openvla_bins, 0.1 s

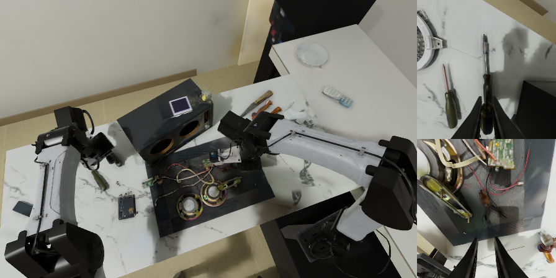R 119 80 678, 1 41 91, -5 -91 41, 29. L -360 48 706, -9 18 98, 75 -64 18, 19. Camera 720, 0 -41 -91

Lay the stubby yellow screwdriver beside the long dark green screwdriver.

128 128 128 128 128 128 77 126 133 128 124 128 127 0
